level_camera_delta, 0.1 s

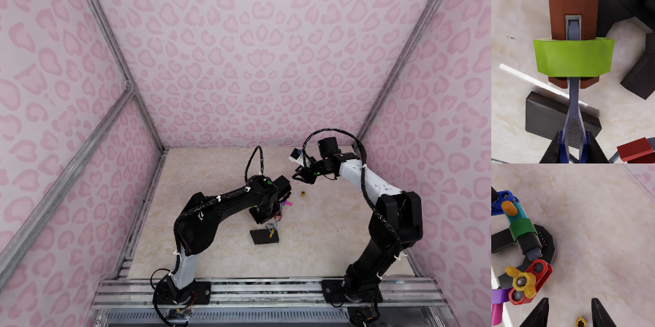R 213 704 549, -56 75 35, 49 -4 87, 38. L 64 786 381, 1 100 7, 86 -5 51, 22. Camera 872, -1 75 66, 100 1 0

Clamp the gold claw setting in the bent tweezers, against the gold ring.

R532514510511521514499 L500500500500500500495
